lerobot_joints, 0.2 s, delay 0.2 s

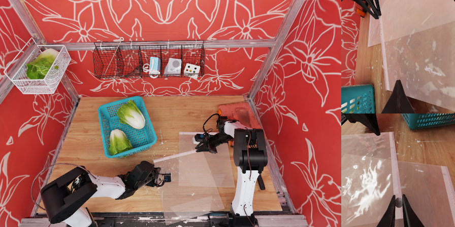R joints -1 124 79 -55 -48 -102, 353 -187 22, -9 74 -66, 99 11 -1, 15. L joints -52 97 29 26 -8 52, 249 23 17, 58 -49 -65, -76 -3 -65, 0. Camera -92 -48 913, 61 0 -79, -1 -100 -1
{"right_j1.pos": -0.8, "right_j2.pos": 124.2, "right_j3.pos": 78.9, "right_j4.pos": -54.6, "right_j5.pos": -47.8, "right_j6.pos": -101.8, "right_grip.pos": 16, "left_j1.pos": -52.0, "left_j2.pos": 96.7, "left_j3.pos": 28.6, "left_j4.pos": 26.4, "left_j5.pos": -8.4, "left_j6.pos": 51.9, "left_grip.pos": 0}

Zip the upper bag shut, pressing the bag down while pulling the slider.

{"right_j1.pos": -1.6, "right_j2.pos": 123.8, "right_j3.pos": 79.6, "right_j4.pos": -52.5, "right_j5.pos": -46.6, "right_j6.pos": -101.3, "right_grip.pos": 36, "left_j1.pos": -52.1, "left_j2.pos": 97.3, "left_j3.pos": 28.2, "left_j4.pos": 25.5, "left_j5.pos": -8.9, "left_j6.pos": 51.4, "left_grip.pos": 0}
